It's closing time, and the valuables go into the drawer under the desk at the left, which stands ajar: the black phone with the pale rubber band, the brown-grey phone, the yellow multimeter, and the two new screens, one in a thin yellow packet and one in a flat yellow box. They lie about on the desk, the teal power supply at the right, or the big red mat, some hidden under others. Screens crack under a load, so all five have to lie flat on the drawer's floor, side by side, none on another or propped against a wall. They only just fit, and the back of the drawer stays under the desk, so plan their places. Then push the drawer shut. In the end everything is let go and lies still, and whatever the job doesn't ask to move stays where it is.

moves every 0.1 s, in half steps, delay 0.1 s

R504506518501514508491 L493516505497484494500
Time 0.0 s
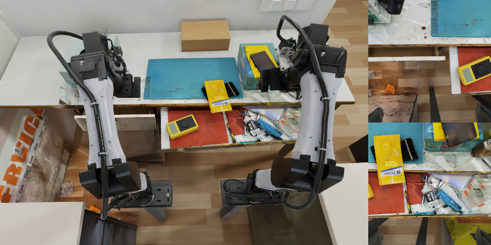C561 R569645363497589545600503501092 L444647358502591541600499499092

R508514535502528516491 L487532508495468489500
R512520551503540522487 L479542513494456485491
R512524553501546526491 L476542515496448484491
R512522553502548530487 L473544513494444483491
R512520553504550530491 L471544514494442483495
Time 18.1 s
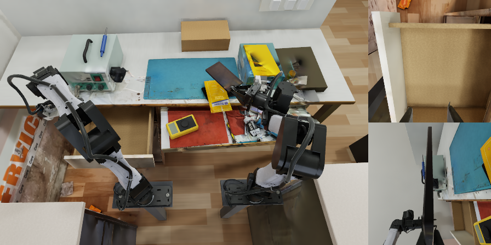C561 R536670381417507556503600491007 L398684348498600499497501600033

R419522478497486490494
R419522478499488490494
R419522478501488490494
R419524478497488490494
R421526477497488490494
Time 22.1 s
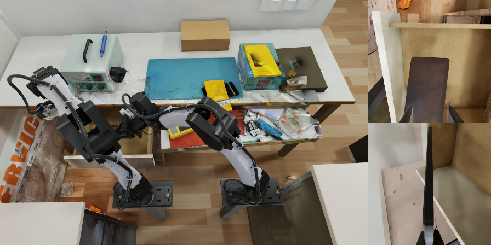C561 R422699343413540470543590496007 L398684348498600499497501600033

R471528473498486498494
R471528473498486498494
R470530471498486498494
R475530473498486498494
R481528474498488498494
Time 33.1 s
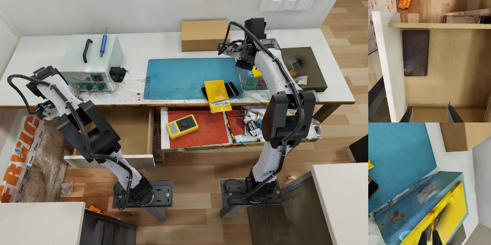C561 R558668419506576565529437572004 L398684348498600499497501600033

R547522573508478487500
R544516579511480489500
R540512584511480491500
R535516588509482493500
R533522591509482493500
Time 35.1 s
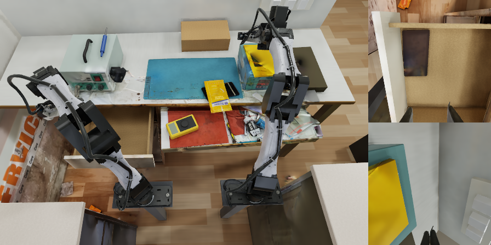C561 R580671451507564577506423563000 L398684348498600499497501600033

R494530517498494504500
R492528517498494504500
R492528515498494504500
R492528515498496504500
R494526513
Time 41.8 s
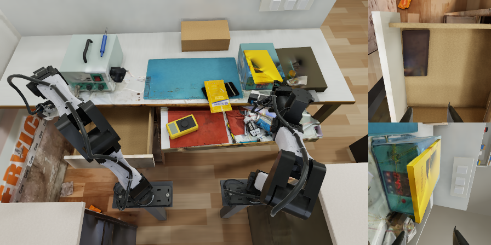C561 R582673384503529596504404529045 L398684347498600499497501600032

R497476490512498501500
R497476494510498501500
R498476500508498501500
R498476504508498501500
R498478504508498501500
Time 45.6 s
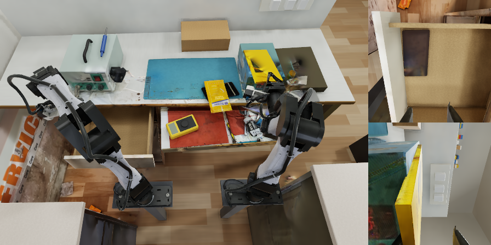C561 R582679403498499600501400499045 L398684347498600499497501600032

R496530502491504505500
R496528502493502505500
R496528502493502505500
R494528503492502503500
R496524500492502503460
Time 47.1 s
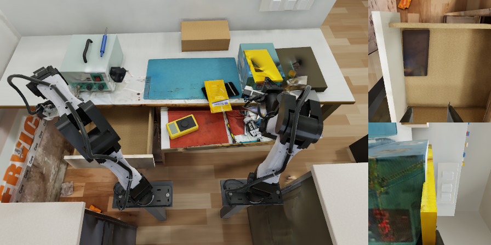C561 R581684403500503600503400503007 L398684347498600499497501600032

R501418472500498500494
R501422476
R498438486510498497494
R503472494506498497494
R503486496
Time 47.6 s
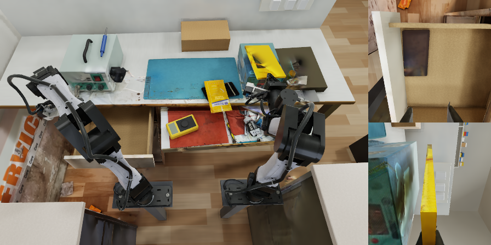C561 R580675401500504600504400504007 L398684347498600499497501600032

R503484496
R503484496
R503482496
R502484498
R502490500
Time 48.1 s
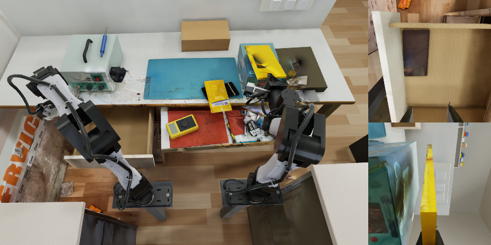C561 R580674400500503600503400503007 L398684347498600499497501600032

R500496500
hold
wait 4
R474498487500492500494
R446496474500484500494
R423500461498476500494
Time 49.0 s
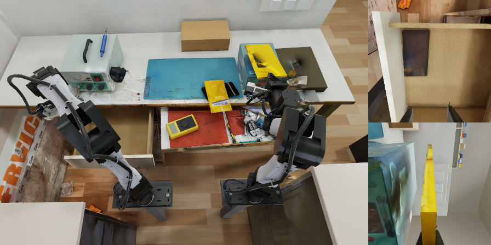C561 R579672398498502600503400502007 L398684347498600499497501600032

R410508459494472501494
R402514459492470501494
R404512459494470499494
R404512459496470498494
R406514459494470499494
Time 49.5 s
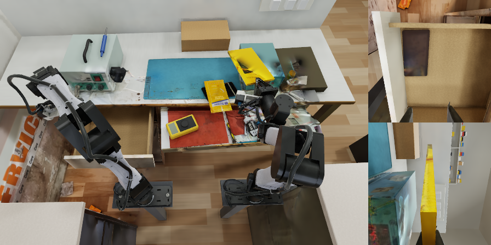C561 R562670390481503598502400504007 L398684347498600499497501600032

R405516463494470499494
R405516463494470499494
R405520465492472497494
R405522467491474495494
R408522471491474495494
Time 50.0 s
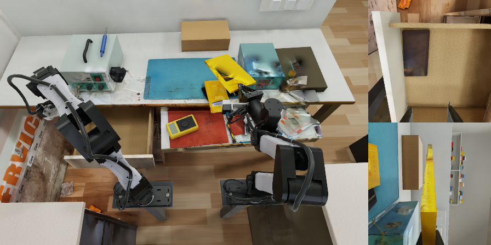C561 R543670383461506592500400507007 L398684347498600499497501600032

R412524472491476495494
R414526476491478495494
R415524478493480493494
R415524482491482493494
R418522486493482493494
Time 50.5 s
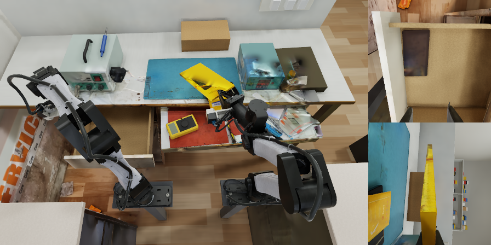C561 R524673377444512582496401511007 L398684347498600499497501600032

R418516490495484493494
R417514494495484493494
R415514496493482493494
R415514496493482493494
R413516495493482493494
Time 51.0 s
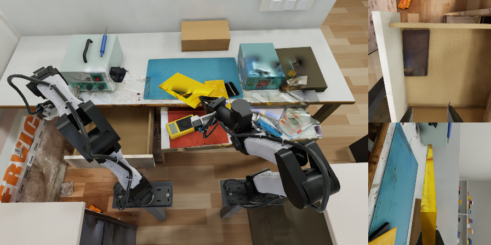C561 R506675372432517571490401514007 L398684347498600499497501600032

R410516493495482493494
R411520495495482493494
R411522495493480493494
R411524495493480493494
R408524493495480493494
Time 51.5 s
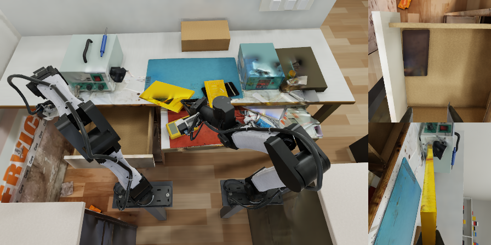C561 R488678370422521559485402516007 L398684347498600499497501600032

R406526493495480491494
R406530493495482489494
R406530493497482488494
R406530493499484488494
R407534495499484488494
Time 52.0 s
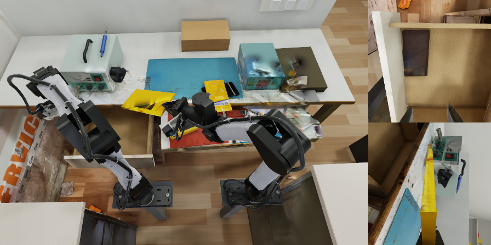C561 R470681368416527546478404516007 L398684347498600499497501600032

R407536495499484488494
R407538497497484488494
R407538495497484488494
R405540493499484488494
R405540493499482488494
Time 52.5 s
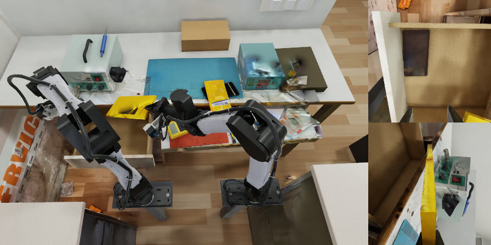C561 R453686367413534536470406515007 L398684347498600499497501600032

R404544492499482488494
R406544489497482490494
R432536486499484492494
R438534483497484492494
R438534485497484492494
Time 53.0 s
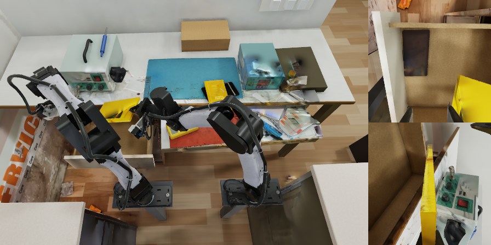C561 R439689368412538529464408513007 L398684347498600499497501600032

R434540484497484492494
R451540480497486492494
R457544477495486493494
R459546479495488493494
R459550477495488491494
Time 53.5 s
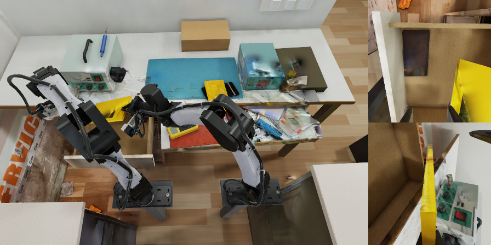C561 R431689369411539525463408511007 L398684347498600499497501600032

R463552476495488491494
R467552476493488491494
R469556476493488491494
R469556474493490491494
R469558474493490489494
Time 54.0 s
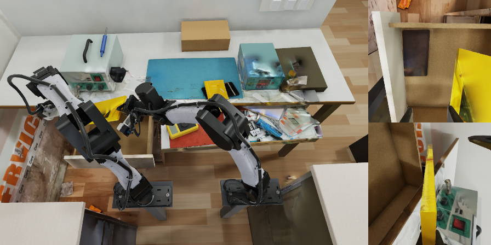C561 R427689369411539522462408510007 L398684347498600499497501600032

R473558473493490489494
R481560474493492491494
R485560474493492491494
R487560473493492491494
R487560473493492491494
R485560474493492491494
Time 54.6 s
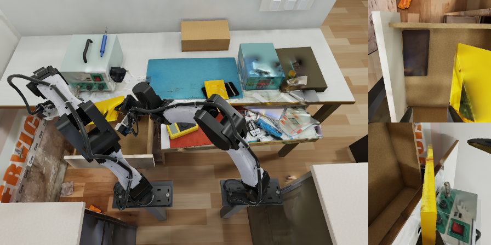C561 R425689368411540521461408509007 L398684347498600499497501600032

R489556477493494491494
R495524489498496496494
R498488502
R501482506
R501482506
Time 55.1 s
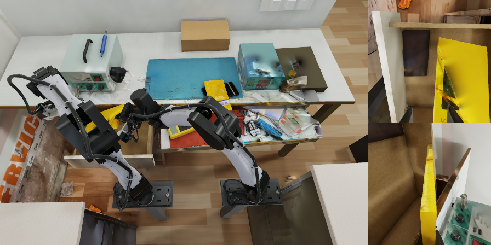C561 R424699364412546516456411511007 L398684347498600499497501600032

R501482506
R501484506
R498484504
R498484502
R498484502
R498486502
R498486502
R498486500
R500488500
R500488502
R500488502
R500490500
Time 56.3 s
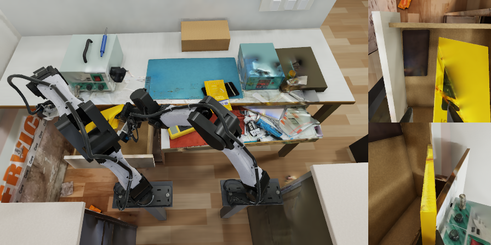C561 R423698364412545516456411511007 L398684347498600499497501600032

R498494500
hold
hold
hold
R496526498497500494494
R491552495497500488494
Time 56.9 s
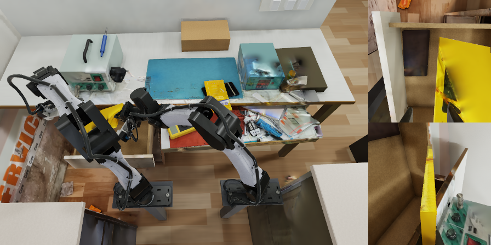C561 R423697365412544516457410510007 L398684347498600499497501600032

R490578497497500488494
R492612497496500484494
R493642495494500483494
R497652492492500481494
R501620492494502485494
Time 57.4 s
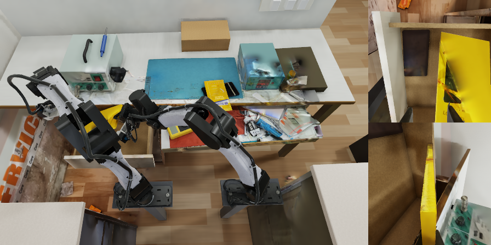C561 R421706365412546515455411509007 L398684347498600499497501600032

R501584494497502488494
R500562502497502490494
R501564510497502490494
R502570516495502489494
R506580519494502487494
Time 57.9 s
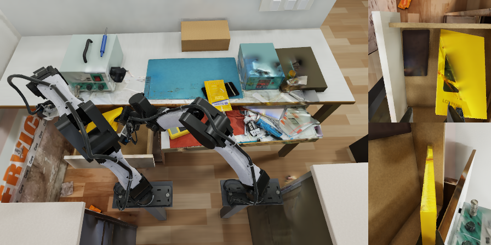C561 R419707366412545516456411508007 L398684347498600499497501600032

R506584517492502487494
R507584521492502487494
R506582515492504487494
R507578509494504487494
R509576505494504487494
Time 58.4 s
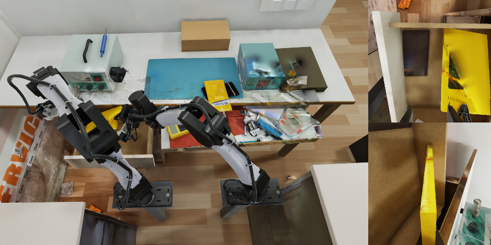C561 R419709369412545514456411508007 L398684347498600499497501600032

R508574503494504487494
R507578505493504477494
R505582507492506465494
R509588507492506455524
R509584511496506450524
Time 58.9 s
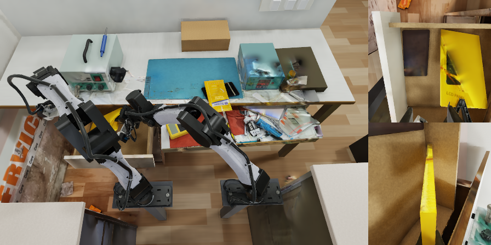C561 R419715370420558512443419513014 L398684347498600499497501600032

R509586509498504452533
R508596501498502452518
R515604492496500452516
R521604489496500452508
R531584490497500456500
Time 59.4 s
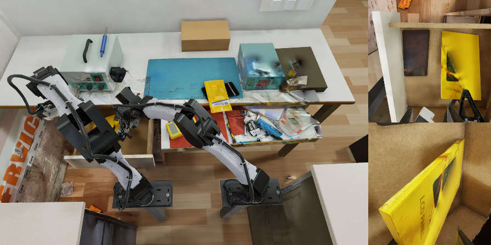C561 R421724371441580510422440516055 L398684347498600499497501600032

R535566492497500460500
R533538492498500466500
R525520491501500472500
R520500483499500478500
R515488476498498482500
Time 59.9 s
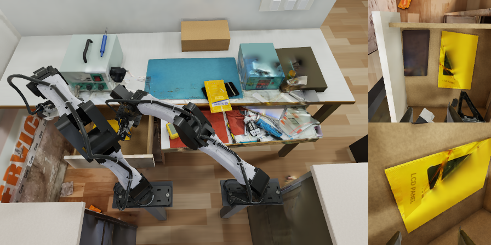C561 R426720370456589509412455517055 L398684347498600499497501600032

R517480474498498484500
R517468476499500488500
R541472473497504492500
R561464470498508498500
R563462472498508498500
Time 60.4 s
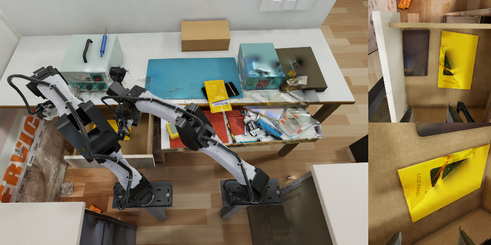C561 R430714366459591508411458517055 L398684347498600499497501600032

R566456480501512506500
R569466486501516512500
R587476485498520514500
R594472493498522516500
R594468493496522517500
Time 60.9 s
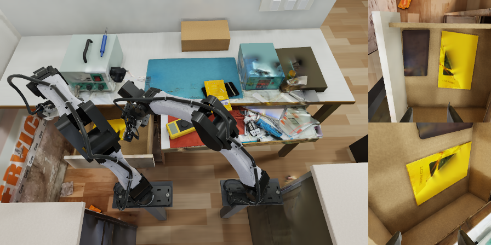C561 R441702364447583517419445520055 L398684347498600499497501600032

R591468487496520517500
R587472483494518519500
R589476483494518519500
R565496486491514511500
R541514487488508501500
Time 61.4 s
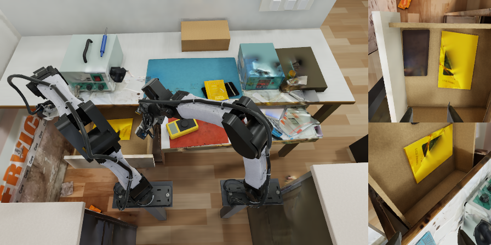C561 R455690363437573527432431525055 L398684347498600499497501600032

R523528487488504497500
R521534489489504495500
R521534489489504495500
R519532492489504495500
R515522494492502497500
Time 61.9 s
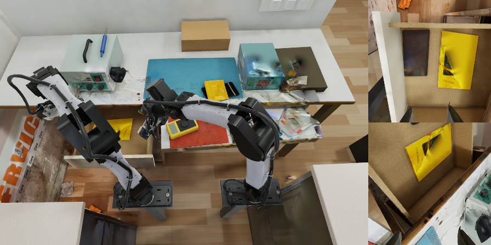C561 R456692362437574526432432528055 L398684347498600499497501600032

R510512497
R506508497
R502504498
hold
hold
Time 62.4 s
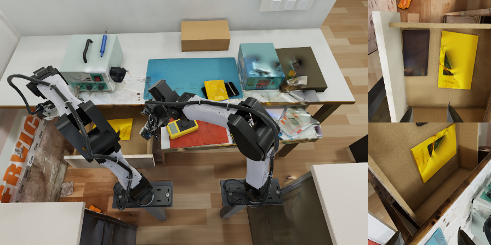C561 R457693362438574524432433530055 L398684347498600499497501600032

R530496498502512502500 L506528503500502504495
R560492497504524503500 L515556504501502508495
R579482501507532505500 L524576501499502510492
R582474510509538507500 L528574495499500512494
R584478512509542507500 L526568495500498516493
R588484511509544505500 L523568493500496516495
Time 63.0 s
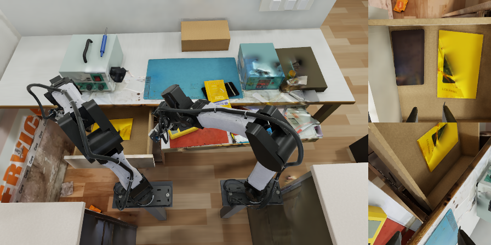C561 R471690359439571535441430539055 L401700350492600501500499600021

R588486511508544503500 L523570493500496514492
R590486513509544505500 L521570493498496514494
R590488515511544505500 L523570493498498516494
R592490515509544505500 L521572493498498516500
R590492515508544503500 L523578489498496514500
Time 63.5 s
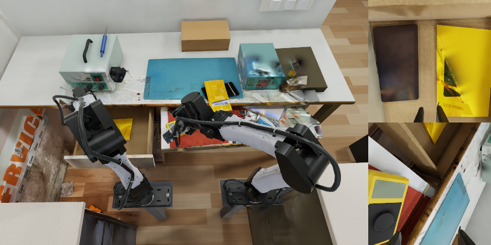C561 R489688358447567552455426549055 L406716351482598504502496600009

R590492513510544503500 L521582487496496515500
R592496511510542503500 L520586483493496511491
R594500513510542503500 L520584481491496507491
R594502513512540501495 L512574482495496505500
R594502511512540501495 L506566483496496502500
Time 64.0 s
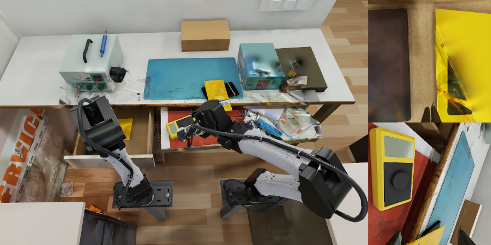C561 R507687359459562567470422554053 L409730353474596506503495600000

R594504511512538501494 L504544481494496501500
R594504511512538501500 L504528481494496501500
R566504510508528497500 L502514486
R558502509508526497500 L502512486
R557506507506524497500 L502512486
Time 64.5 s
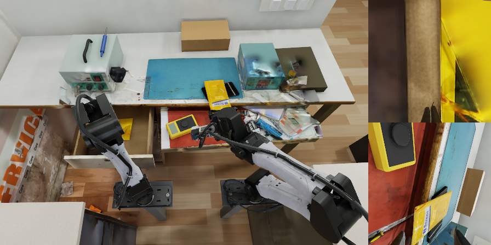C561 R522687359471557577482418554047 L410735352474596505502495600000

R563508504506526497500 L503512488
R545504505504518498500 L503510490
R539506505503516496495 L503508492
R537508504502516496495 L502504496
R536510502502514496500
